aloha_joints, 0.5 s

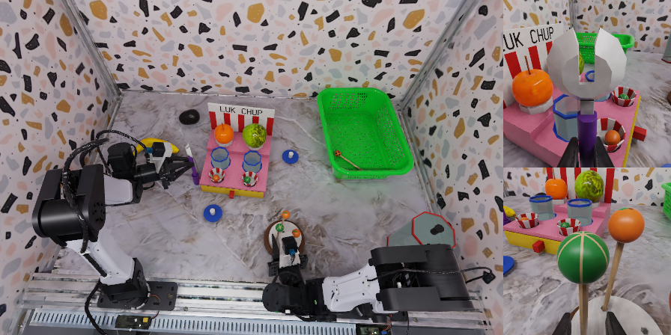R joints 93 90 16 31 74 43, 150 -66 75, 95 24 -19, 24 -97 1, 27. L joints 10 103 33 46 77 25, 348 202 123, 38 -92 -8, -92 -38 0, 12. Camera -102 14 843, 53 0 -85, 4 -100 2
[0.174, 1.802, 0.582, 0.796, 1.347, 0.429, 0.12, 1.616, 1.579, 0.272, 0.540, 1.295, 0.745, 0.29]

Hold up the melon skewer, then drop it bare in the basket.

[0.176, 1.795, 0.584, 0.789, 1.349, 0.427, 0.05, 1.611, 1.589, 0.272, 0.568, 1.272, 0.742, 0.04]
